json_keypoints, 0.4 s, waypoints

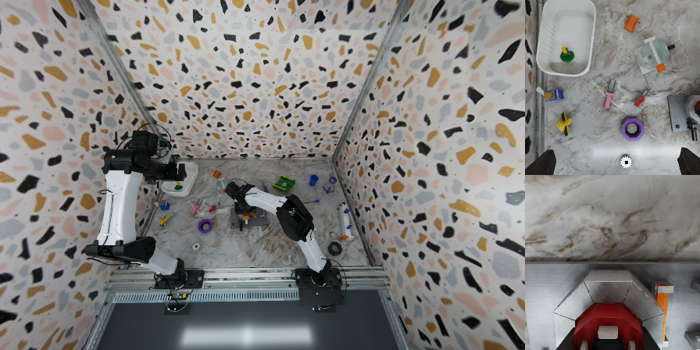R 310 28 58, 23 4 -97, 8 -100 -2, 46. L 313 304 355, 49 -1 -87, -1 -100 1, 94. Camera -138 -48 898, 64 -2 -77, -1 -100 1
{"right": {"points": [282.0, 23.8, 174.1, 307.6, 60.8, 58.1, 312.8, -4.7, 57.0]}, "left": {"points": [254.4, 305.3, 459.4, 312.8, 247.3, 355.1, 313.4, 361.5, 354.4]}}

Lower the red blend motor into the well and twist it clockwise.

{"right": {"points": [282.0, 24.0, 174.1, 306.6, 73.5, 58.2, 313.7, -17.6, 56.8]}, "left": {"points": [254.2, 305.6, 459.5, 312.7, 247.6, 355.2, 313.3, 361.8, 354.5]}}
